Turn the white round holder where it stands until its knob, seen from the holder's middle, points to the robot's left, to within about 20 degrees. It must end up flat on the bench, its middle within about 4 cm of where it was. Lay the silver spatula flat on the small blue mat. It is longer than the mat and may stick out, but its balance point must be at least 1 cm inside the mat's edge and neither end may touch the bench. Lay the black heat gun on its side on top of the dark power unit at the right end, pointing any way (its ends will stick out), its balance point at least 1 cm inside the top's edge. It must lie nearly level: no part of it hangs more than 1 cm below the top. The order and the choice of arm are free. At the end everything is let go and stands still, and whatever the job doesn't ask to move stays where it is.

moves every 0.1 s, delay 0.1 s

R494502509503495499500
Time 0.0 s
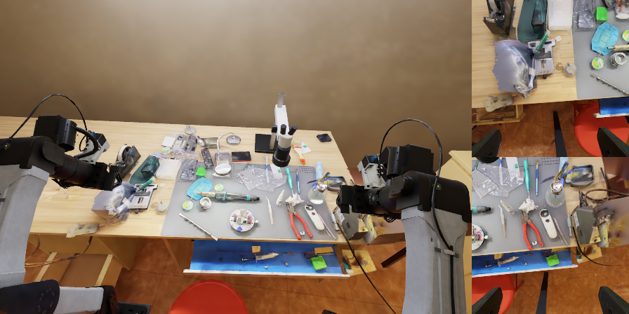C545 R584624336505587548599500489092 L406626352504589545600500492092

R488505519506490497500
R478512523506484497500
R469516520505480497500
R471514514504482498500
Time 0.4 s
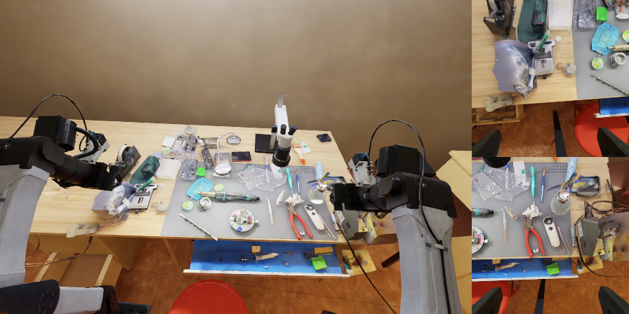C545 R579629343502585552600497501092 L406626352504589545600500492092

R469513513504481499500
R467512515505480499500
R468511514505481499500
R468513514505481499500
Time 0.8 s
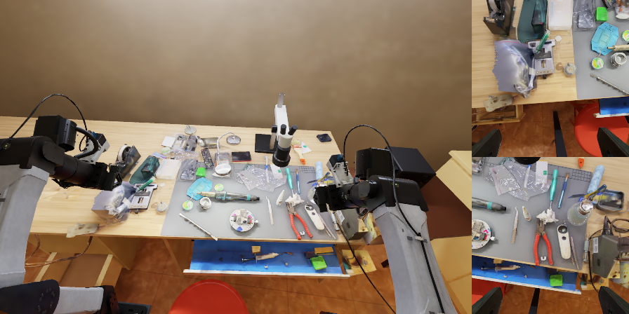C545 R571635349494584554598495519092 L406626352504589545600500492092

R466516516505480499500
R468517514503481500500
R468520515502480500490
R466522517503479500490
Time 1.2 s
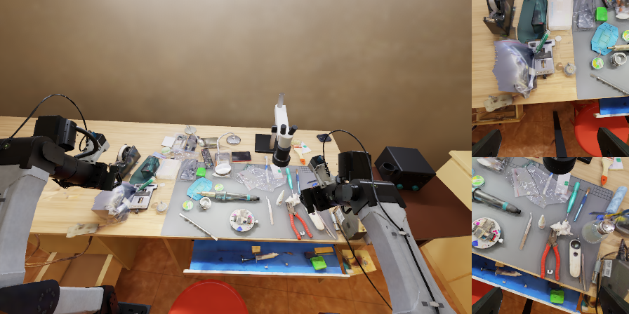C545 R562641354485582556593492536088 L406626352504589545600500492092

R468521515502480500495
R467522513502479501491
R465522515503479501491
R467521513502480501495
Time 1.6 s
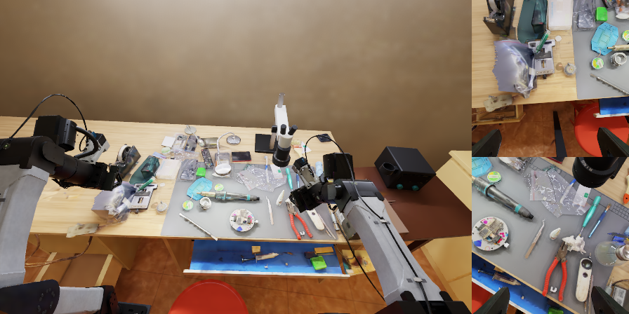C545 R553648361475580555584490553075 L406626352504589545600500492092

R466523513502479501491
R465523514503478501491
R467521511502480501495
R465522511501479502491
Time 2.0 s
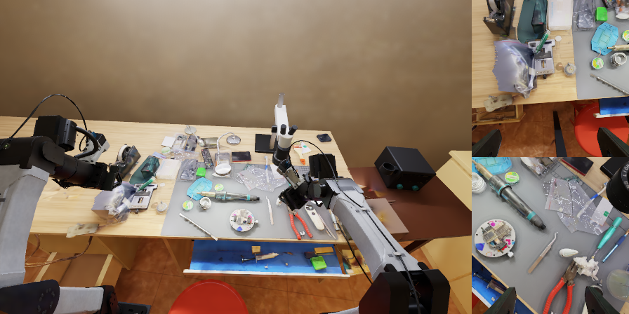C545 R545655365467579551575489566066 L406626352504589545600500492092

R464521513502478502491
R467517512503480502495
R466514514504479503500
R463510518505477504500
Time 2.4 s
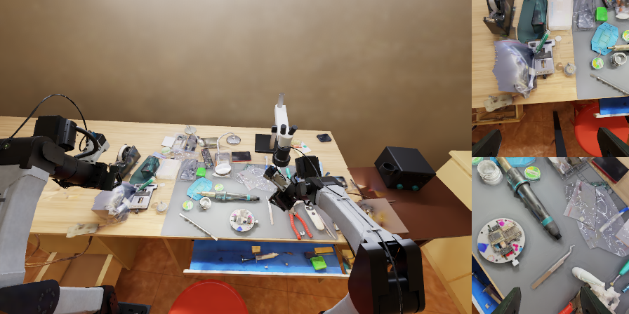C545 R537665369458580543561490578057 L406626352504589545600500492092

R466507517505479504500
R465508518506479504500
R463508520507478505500
R465507519507480505500
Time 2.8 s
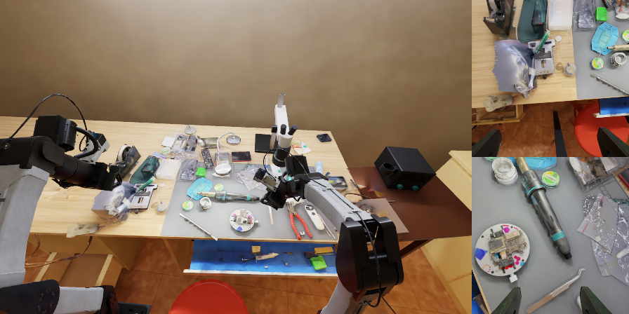C545 R528672375449579534544490589057 L406626352504589545600500492092

R466512517506480505500
R468511517506481505500
R469510518506483505500
R473507514505485505500
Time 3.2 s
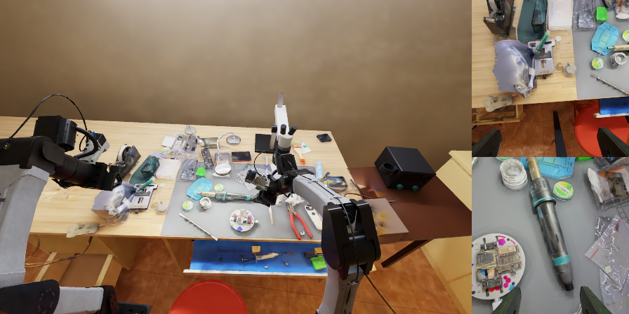C545 R520680379442578526529490595057 L406626352504589545600500492092

R477504512505488504500
R481502511504491504500
R483502509503493504500
R485502508503494504500
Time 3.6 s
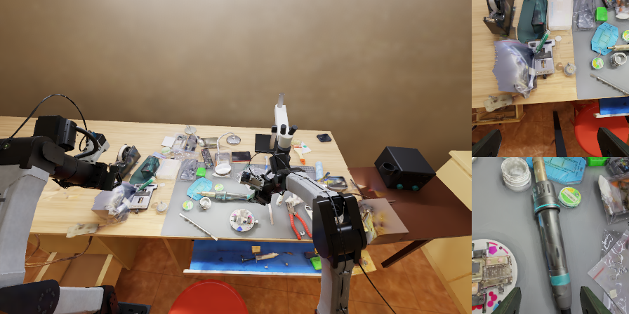C545 R516684382440577522522489597057 L406626352504589545600500492092

R486501507503494504500
R486500507503495504500
R486500508503495504500
R486500508502495503500
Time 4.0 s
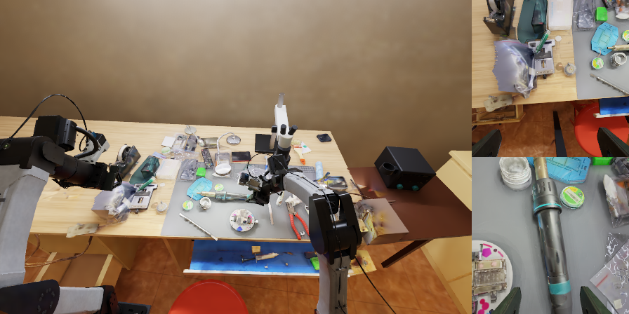C545 R515687383439576521519489597057 L406626352504589545600500492092

R487499507502495503500
R488496504502496503500
R490495502502497503500
R491495502501497503500
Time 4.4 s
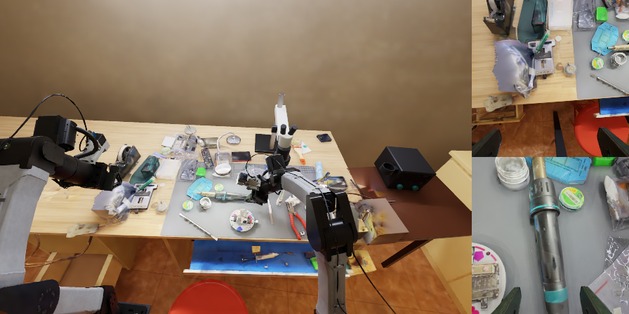C545 R514688385439576521518488598057 L406626352504589545600500492092

R491495502501497503500
R491495502501497503500
R493496500501498503500
R495498500
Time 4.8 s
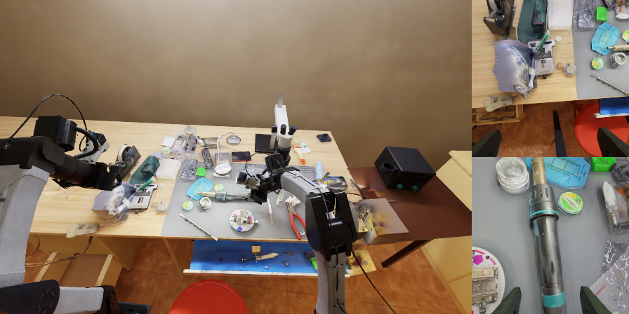C545 R513687385437575520516487598057 L406626352504589545600500492092

R498499500
hold
hold
hold
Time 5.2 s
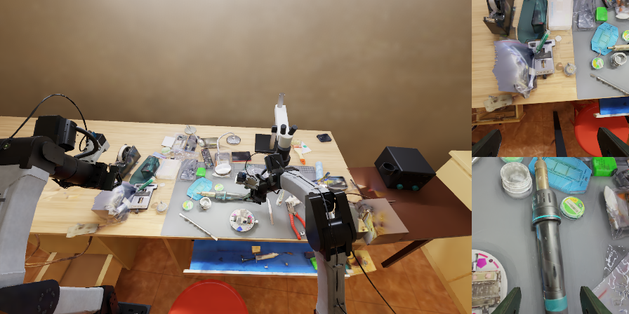C545 R512686385436574520516487598057 L406626352504589545600500492092

hold
hold
hold
R494508502500498500500
R488515504499496500500
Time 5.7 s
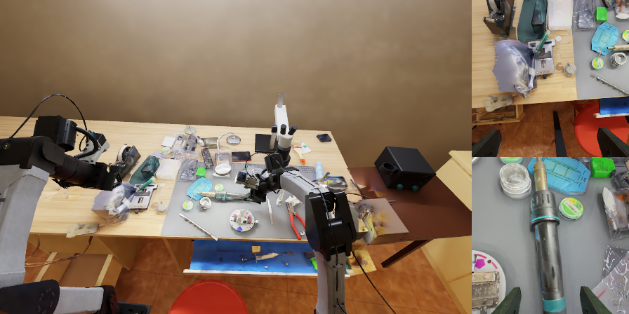C545 R512687385436574520516487598057 L406626352504589545600500492092

R483520505497494500500
R481520504496493500500
R480516503495493500500
R479513503494493501500
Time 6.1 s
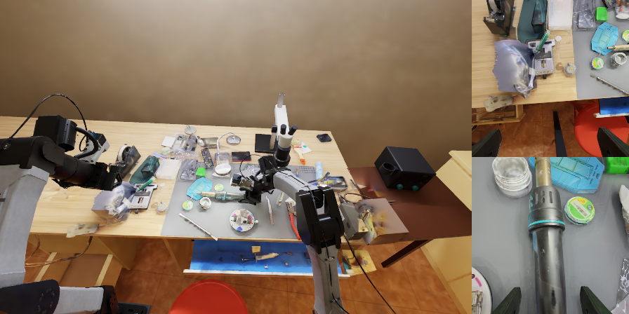C545 R506695387435575512510492599057 L406626352504589545600500492092

R481507502494495501500
R483504501494496501500
R490499500496497501500
R495498500
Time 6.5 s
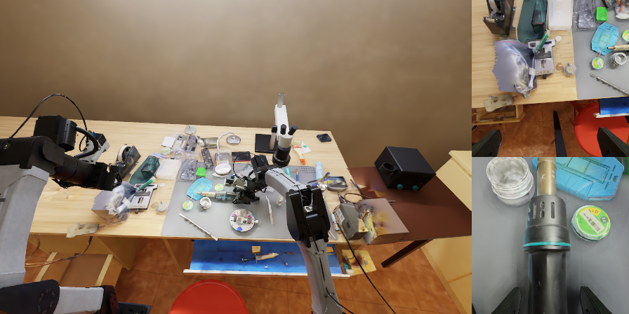C545 R500698388434575504505498600057 L406626352504589545600500492092

R499498499500499501492
R500498499500500501492
R501499498499500500484
R501499498499500500484
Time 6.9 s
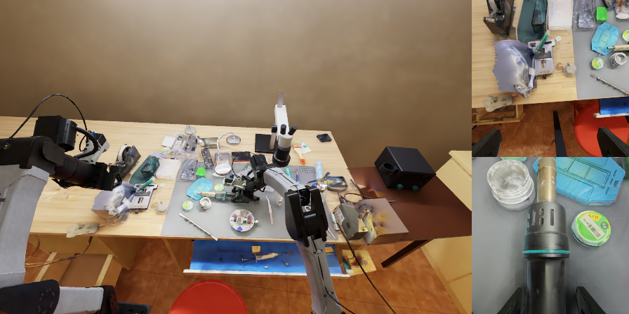C545 R500697388434575504504498600043 L406626352504589545600500492092

R501499498499500500484
R501499500500500500484
R501499501500500499484
R501500500500500499492
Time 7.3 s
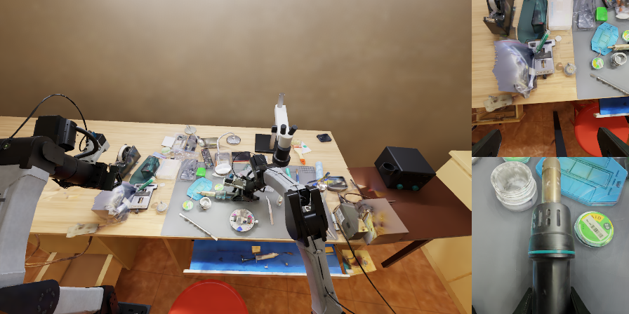C545 R499697388433574503504500600031 L406626352503589545600500492092

R501499501501500500492
R504497501502501500492
R508494500
R514491499504503499490
R518488498506504499490
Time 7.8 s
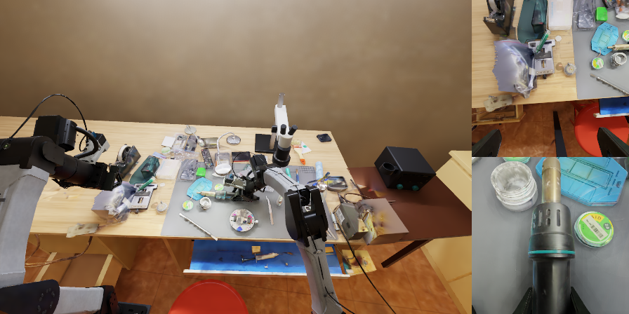C545 R499697388433574503504499600031 L406626352503589545600500492092

R522484496507506498490
R526479497507507498490
R525474498507509498490
R523468499508509499490
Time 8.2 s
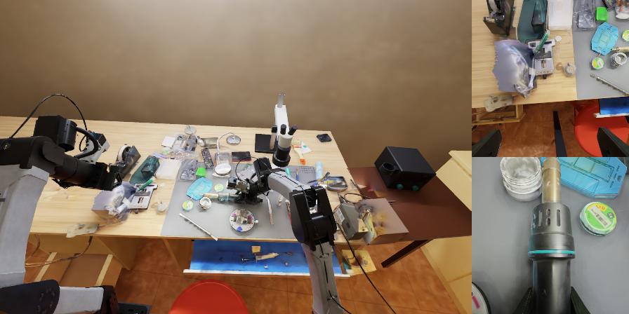C545 R504697385434575509506494600031 L406626352503589545600500492092

R515468502507508500490
R508470504505505501490
R503473506505504502490
R502475505504503502490
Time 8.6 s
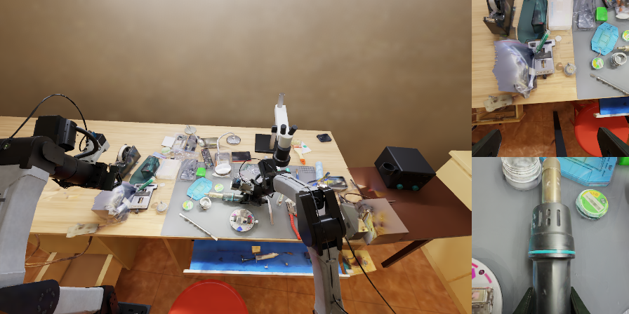C545 R508695384437576514511491599031 L406626352503589545600500492092

R502475505504503503490
R502475505504502503490
R501477504504502503490
R501483503503501502490
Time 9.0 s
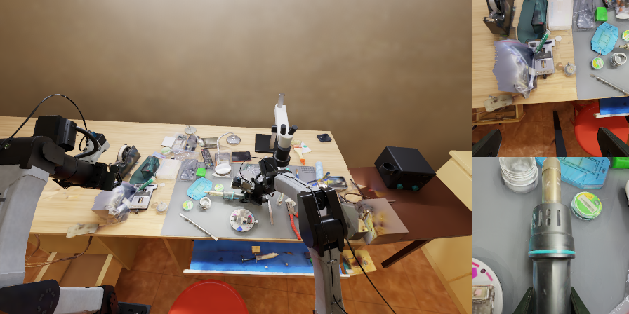C545 R509691385437575517513488598031 L406626352503589545600500492092

R499492501
hold
R499503499
R499503499
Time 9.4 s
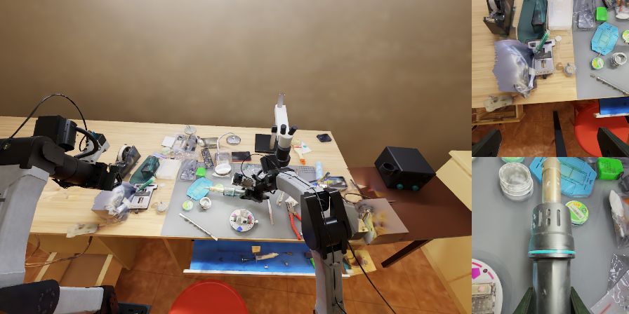C545 R509688385436574519514487598031 L406626352503589545600500492092

R499503499
R499503499
R499503499
R500503499
R500503499
R500503499
R500503499
R505492493498503497490
R511482486496507495490
R515470482497509494490
R517456486501510493490
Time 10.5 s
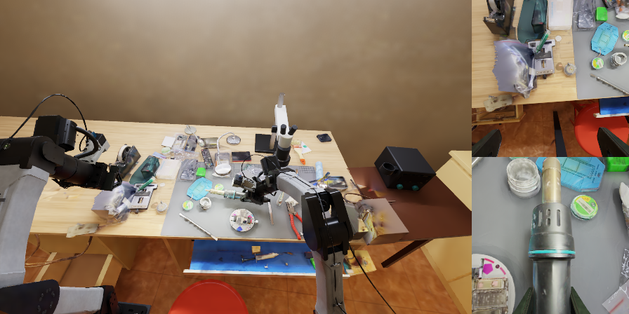C545 R511688380439578515517494598031 L406626352503589545600500492092

R522450486502512493490
R529452483501514492490
R540459481500518493490
R550463483501520494490
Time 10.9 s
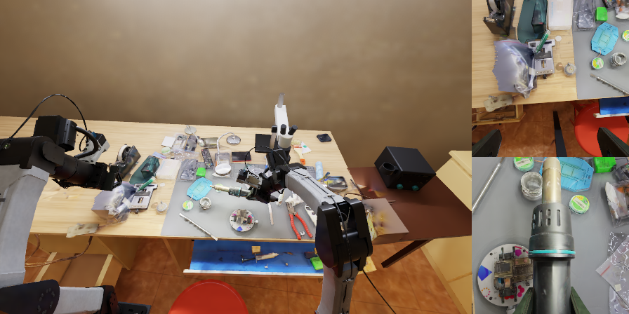C545 R517672374445580522527493596031 L406626352503589545600500492092

R553473486501520495490
R551482488501518497490
R546490488500516498490
R544496487499516498490
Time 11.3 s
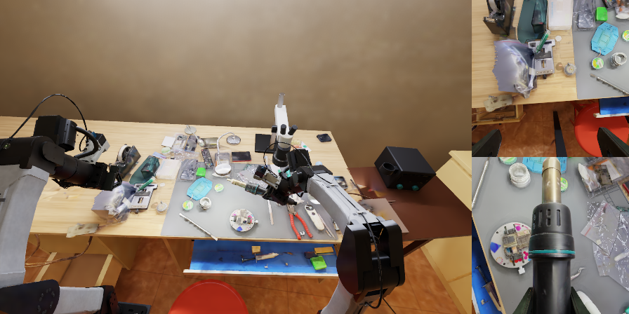C545 R533665369451581532545492589031 L406626352503589545600500492092

R544496487499515499490
R545495488500515499490
R531495493501511499490
R530496492501511499490
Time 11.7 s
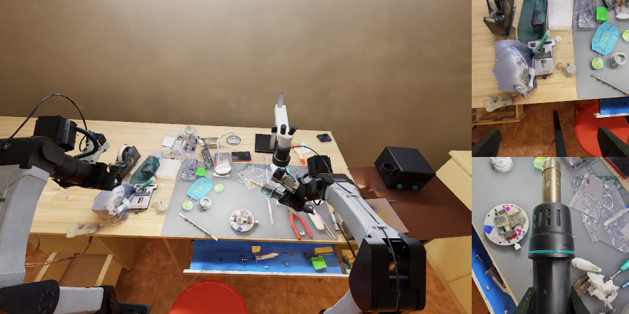C545 R547664365456581538558494581031 L406626352503589545600500492092

R534496491500512500490
R534496491501512500490
R538493492501513501490
R537493490501513501490
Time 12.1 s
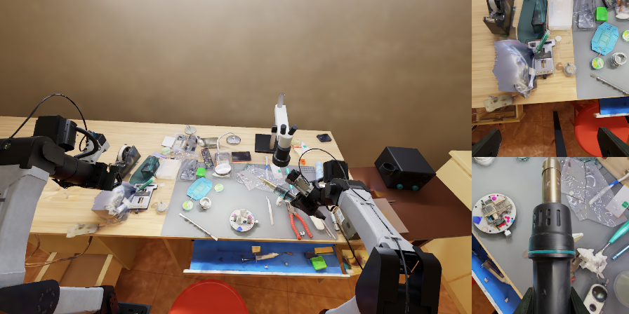C545 R558663362460581543568495573031 L406626352503589545600500492092

R528494493500510501490
R529493492500511501490
R533493492500512502490
R540491491500515502490
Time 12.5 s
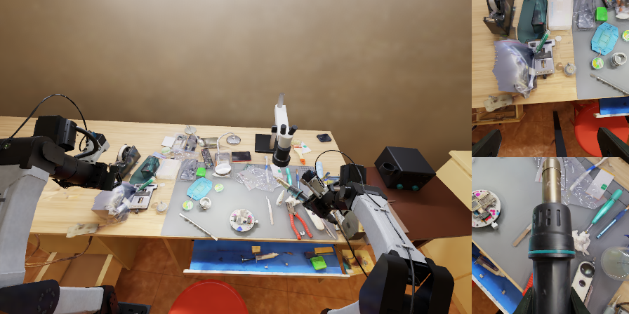C545 R568662360464580547576496565031 L406626352503589545600500492092

R527492493500510501490
R526492496500510500490
R531490498501512500490
R540487499502515500490
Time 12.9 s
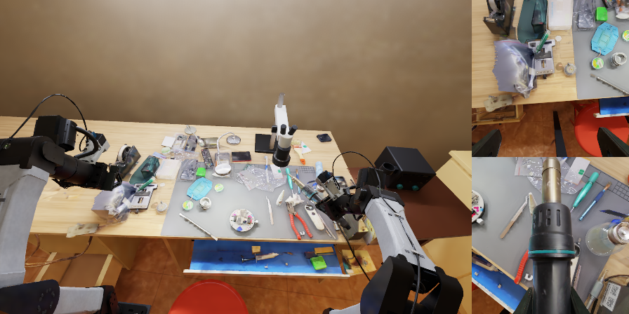C545 R578661358469580551584498554031 L406626352503589545600500492092

R532487501502512499490
R532486505504511499490
R537487508505512498490
R545489509505514498490
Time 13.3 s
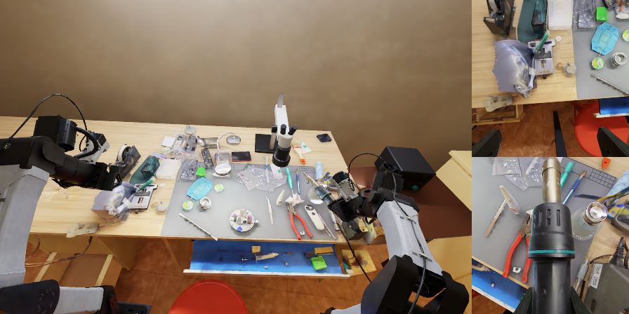C545 R591659357477579556591498540031 L406626352503589545600500492092

R537490510505512498490
R536501510504511498490
R538511509503512499490
R542520507502513500490
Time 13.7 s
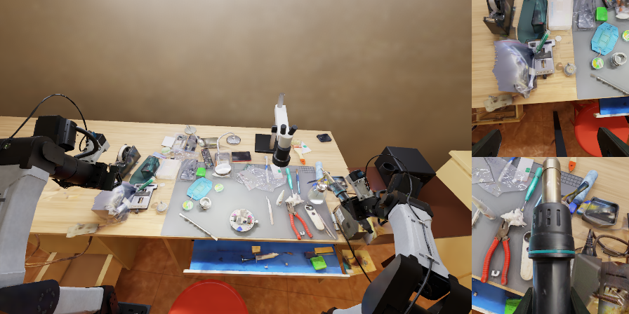C545 R603657359487575565596492528031 L406626352503589545600500492092

R528521502499510502490
R522530498498508503490
R521533498499508503490
R521533497499508503490
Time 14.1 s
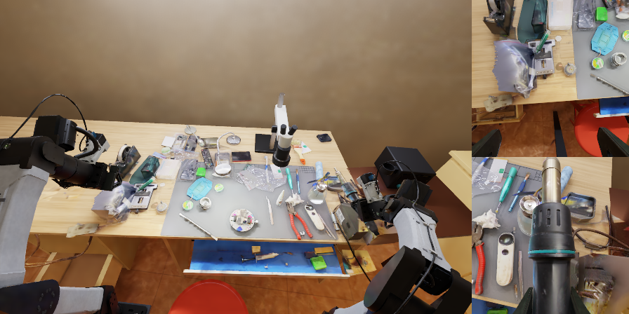C545 R613663360493573568598492518031 L406626352503589545600500492092

R515534495497506504490
R510530496497505504490
R509527497498504503490
R506522497498503502490
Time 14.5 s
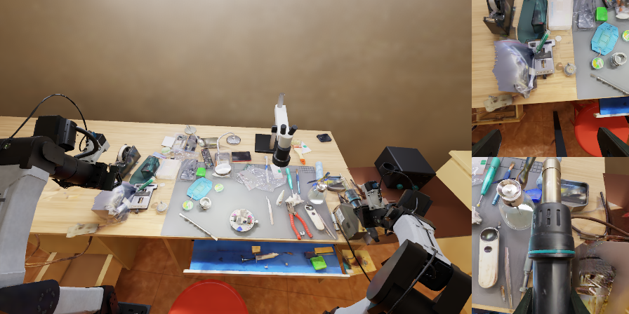C545 R617671358495573568599495512031 L406626352503589545600500492092

R504520497497502502490
R502518498497502502490
R503518498497502502490
R503518498497502502490
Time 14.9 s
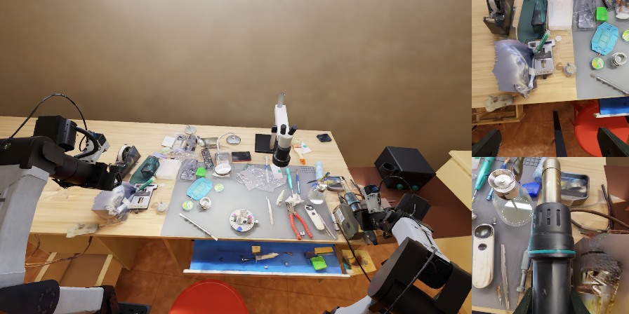C545 R617674357495574567599496511031 L406626352503589545600500492092

R502518498497502502490
R501518498497501502490
R501518497497501502490
R502515498
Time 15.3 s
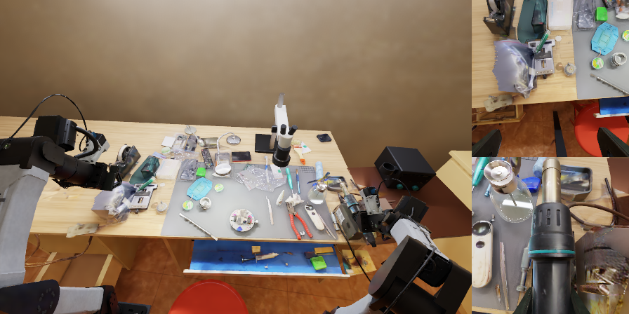C545 R617677357494574567599498511031 L406626352503589545600500492092

R502512499
R502509500
R502509500
R502509500
R502509500
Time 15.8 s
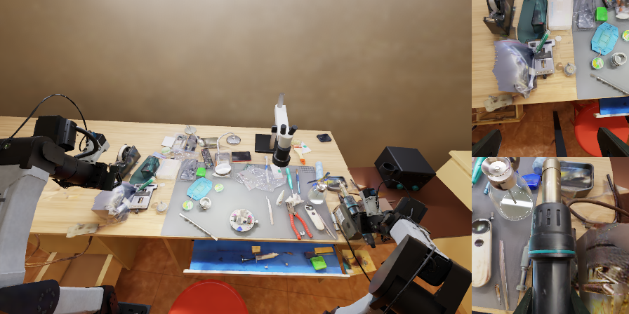C545 R617678357494575566599498511031 L406626352503589545600500492092

R501508499
R501505499
R501502499
hold
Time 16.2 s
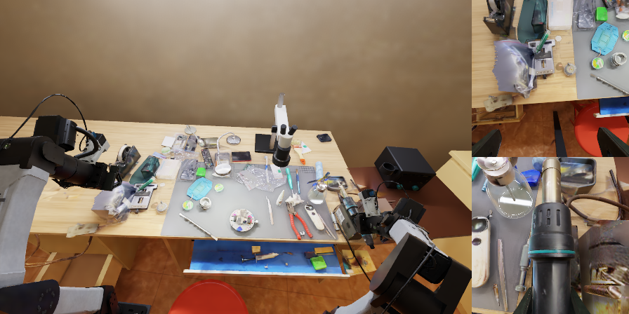C545 R617679356493575566599499511031 L406626352503589545600500492092

hold
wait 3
R501501500500501499520
R501501500500501499520
R500502498499500500512
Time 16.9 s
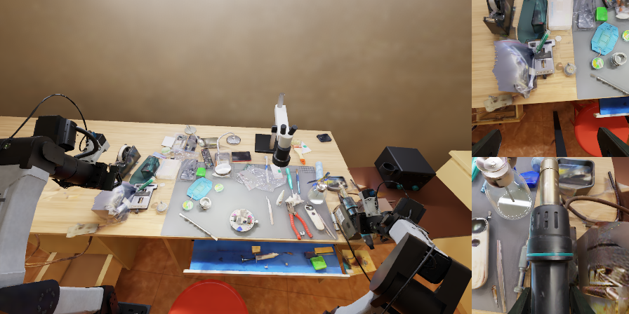C545 R617679357494574567599498510049 L406626352503589545600500492092

R499503497
R499502498
R499502498
R497498493498500501500
R495493490497499502500
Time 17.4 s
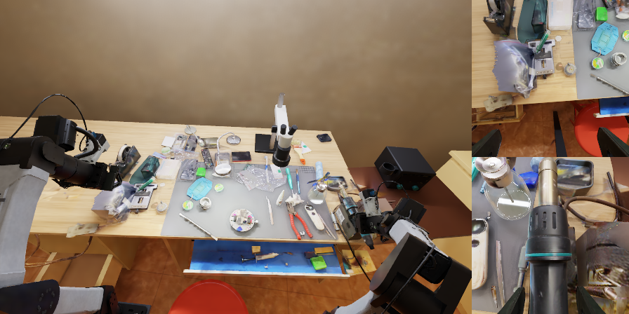C545 R617680356493575565599500510050 L406626352503589545600500492092

R497483488
R501471490502498498500
R504464491504498496500
R507460493506497495500
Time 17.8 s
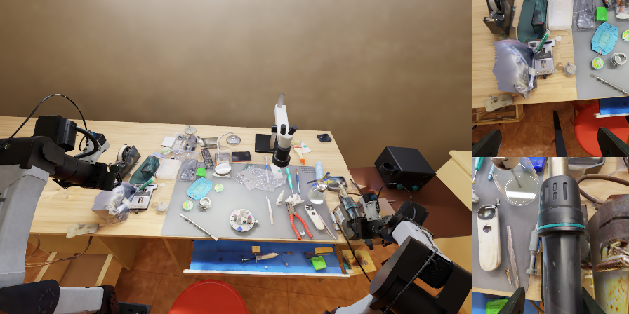C545 R615680350490579560599506509050 L406626352503589545600500492092

R504459490507496495500
R500460487507495496500
R495460486505493494500
R493460487505491491500
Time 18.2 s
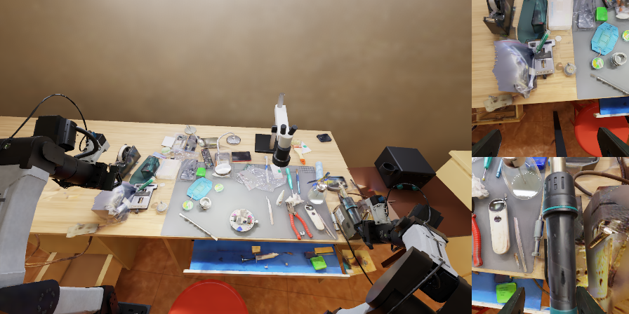C545 R614672342489580558599507509050 L406626352503589545600500492092

R482469498504487491500
R472479508503484492500
R474487512502486493500
R469492512500485493500
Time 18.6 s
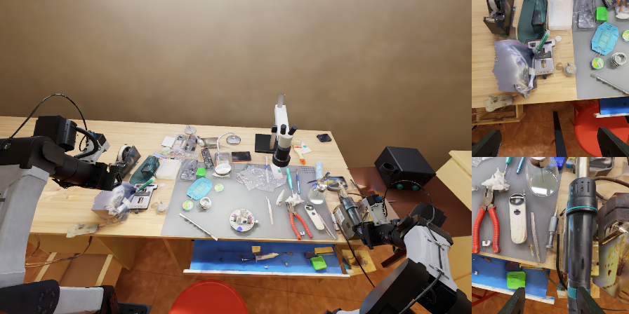C545 R607668342485581557598504521050 L406626352503589545600500492092

R465495510498485493500
R470496508498487494500
R469498507498487495500
R466500507497486494500
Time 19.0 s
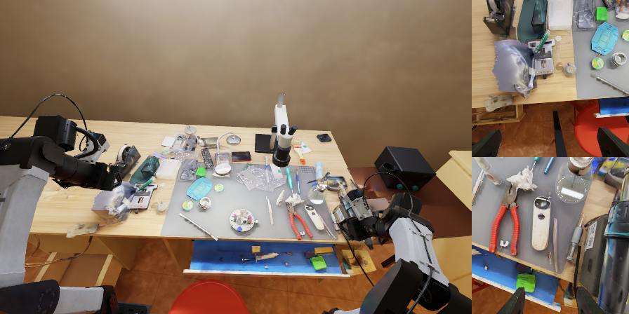C545 R597669345480584551594502534050 L406626352503589545600500492092

R463501508497485495500
R462502507497485495508
R462504507497485494508
R462505508496486495500
